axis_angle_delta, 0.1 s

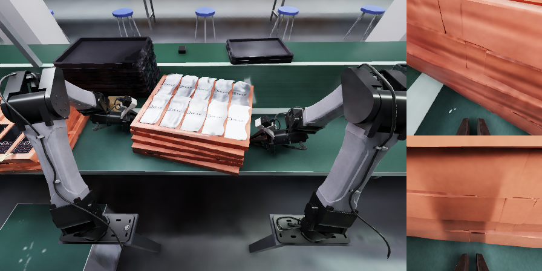R 313 -187 12, 13 91 -39, 99 -15 -1, 9. L 426 267 16, 26 -89 -38, -96 -28 1, 9. Camera -84 -8 561, 61 1 -79, 1 -100 -1

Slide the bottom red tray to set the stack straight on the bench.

right position: 0.2 0.5 0.1; rotation: 0.53 0.11 0.84 1.0
left position: -0.2 -0.5 0.1; rotation: -0.01 -0.27 -0.96 0.6; gripper: 0.9
